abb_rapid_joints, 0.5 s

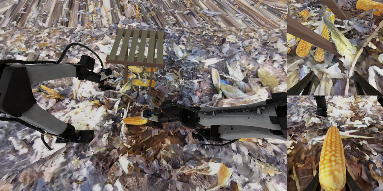R joints 72 85 30 20 -17 -8, 72 -13 82, -3 83 -55, 100 0 -5, 40. L joints -12 103 59 -27 49 68, 320 187 78, 4 -79 -62, -100 -3 -3, 75. Camera -34 -1 621, 44 -1 -90, -1 -100 1
T_ROB_R: MoveAbsJ [71.8,85.0,30.4,19.5,-16.7,-7.7], vmax, fine, tool0;
T_ROB_R: g_MoveTo 39.6;
T_ROB_L: MoveAbsJ [-12.5,102.6,59.0,-27.3,49.5,67.8], vmax, fine, tool0;
T_ROB_L: g_MoveTo 74.9;

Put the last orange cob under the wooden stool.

T_ROB_R: MoveAbsJ [56.2,72.7,25.4,8.7,-26.6,-16.2], vmax, fine, tool0;
T_ROB_R: g_MoveTo 0.0;
T_ROB_L: MoveAbsJ [-30.0,83.4,42.2,-14.3,27.6,40.7], vmax, fine, tool0;
T_ROB_L: g_MoveTo 75.8;
